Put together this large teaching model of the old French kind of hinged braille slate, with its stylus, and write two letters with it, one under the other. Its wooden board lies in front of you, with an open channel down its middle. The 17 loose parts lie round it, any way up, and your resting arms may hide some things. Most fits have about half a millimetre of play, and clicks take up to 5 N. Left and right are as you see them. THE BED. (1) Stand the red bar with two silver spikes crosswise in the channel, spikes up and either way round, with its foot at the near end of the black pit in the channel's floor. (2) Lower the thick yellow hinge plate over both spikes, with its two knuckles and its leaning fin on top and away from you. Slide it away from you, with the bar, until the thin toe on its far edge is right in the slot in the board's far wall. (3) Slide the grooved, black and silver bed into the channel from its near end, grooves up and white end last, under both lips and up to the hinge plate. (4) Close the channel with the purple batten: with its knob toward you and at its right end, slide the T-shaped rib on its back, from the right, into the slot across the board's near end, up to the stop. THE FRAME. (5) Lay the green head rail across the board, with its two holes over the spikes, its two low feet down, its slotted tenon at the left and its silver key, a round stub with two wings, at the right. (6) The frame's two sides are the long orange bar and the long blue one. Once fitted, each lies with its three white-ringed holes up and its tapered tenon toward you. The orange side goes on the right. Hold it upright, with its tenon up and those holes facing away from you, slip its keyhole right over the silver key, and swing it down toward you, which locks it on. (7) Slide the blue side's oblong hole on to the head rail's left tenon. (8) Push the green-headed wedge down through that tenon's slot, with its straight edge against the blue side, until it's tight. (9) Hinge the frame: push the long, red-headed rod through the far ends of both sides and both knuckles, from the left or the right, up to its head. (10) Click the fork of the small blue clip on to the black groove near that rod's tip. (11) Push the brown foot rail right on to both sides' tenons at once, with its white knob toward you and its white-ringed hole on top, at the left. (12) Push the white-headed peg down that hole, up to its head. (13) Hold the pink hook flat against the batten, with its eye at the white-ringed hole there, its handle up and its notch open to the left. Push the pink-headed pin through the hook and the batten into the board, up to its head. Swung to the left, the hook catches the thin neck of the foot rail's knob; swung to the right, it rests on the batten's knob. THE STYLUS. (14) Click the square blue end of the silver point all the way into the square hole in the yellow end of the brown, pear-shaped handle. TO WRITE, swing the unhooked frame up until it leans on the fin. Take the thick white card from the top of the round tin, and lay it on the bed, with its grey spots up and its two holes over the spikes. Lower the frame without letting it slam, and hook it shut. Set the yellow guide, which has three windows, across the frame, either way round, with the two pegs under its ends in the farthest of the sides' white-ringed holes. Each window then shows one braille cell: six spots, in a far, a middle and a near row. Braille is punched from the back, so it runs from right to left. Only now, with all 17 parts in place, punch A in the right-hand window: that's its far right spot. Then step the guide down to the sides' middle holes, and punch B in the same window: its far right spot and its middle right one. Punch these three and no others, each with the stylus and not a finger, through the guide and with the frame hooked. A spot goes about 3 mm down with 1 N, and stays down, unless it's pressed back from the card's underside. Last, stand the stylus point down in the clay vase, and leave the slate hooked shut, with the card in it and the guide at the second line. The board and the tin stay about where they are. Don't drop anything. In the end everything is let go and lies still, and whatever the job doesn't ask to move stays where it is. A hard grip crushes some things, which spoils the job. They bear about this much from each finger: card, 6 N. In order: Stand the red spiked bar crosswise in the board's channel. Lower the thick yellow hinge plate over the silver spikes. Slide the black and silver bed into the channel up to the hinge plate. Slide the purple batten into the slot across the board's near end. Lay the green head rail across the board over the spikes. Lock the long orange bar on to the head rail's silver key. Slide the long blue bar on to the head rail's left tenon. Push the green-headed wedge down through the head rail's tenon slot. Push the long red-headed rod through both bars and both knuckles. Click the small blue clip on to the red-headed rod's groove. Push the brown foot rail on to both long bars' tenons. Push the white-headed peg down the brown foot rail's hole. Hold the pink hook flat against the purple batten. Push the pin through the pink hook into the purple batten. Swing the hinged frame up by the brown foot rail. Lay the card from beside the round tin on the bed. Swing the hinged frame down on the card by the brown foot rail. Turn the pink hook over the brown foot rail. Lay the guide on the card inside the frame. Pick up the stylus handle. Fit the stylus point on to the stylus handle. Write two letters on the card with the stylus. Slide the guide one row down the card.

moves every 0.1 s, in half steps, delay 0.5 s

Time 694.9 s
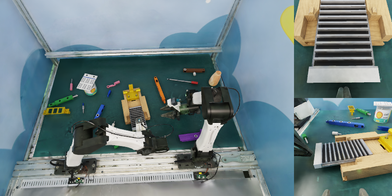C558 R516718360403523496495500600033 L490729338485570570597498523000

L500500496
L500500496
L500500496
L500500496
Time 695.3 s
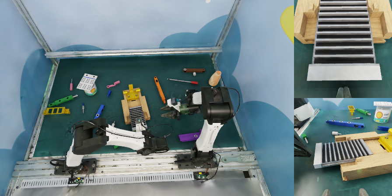C558 R516718360403523496495500600033 L490730337485571569597499523000

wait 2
L496500504
L495500509500498500500
L494498515
L498498518
L498498520
L499496524
L499494524
L501494524
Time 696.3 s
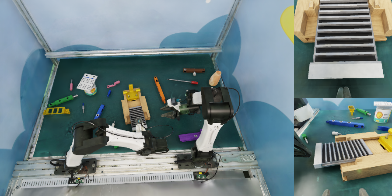C558 R516718360403523496495500600033 L490730336484571569597500522000

L503492524
L501490530503498494500
L499488530503496494500
L499488530503496494500
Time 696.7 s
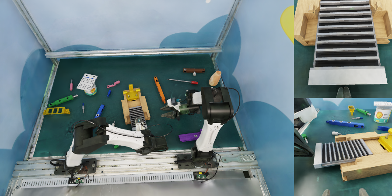C558 R516718360403523496496500600033 L489731338484571568597501522000

L500486532503498494500
L501484530505498493500
L500484532505498493500
L502480532505498493500
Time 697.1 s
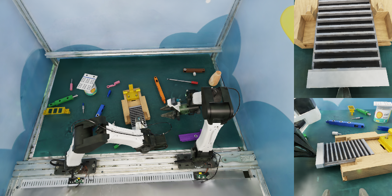C558 R516718360403523496496500600033 L489732340484572568598502522000

L502480532505496493500
L500478534505496491500
L502478534507496491500
L502478534507498491500
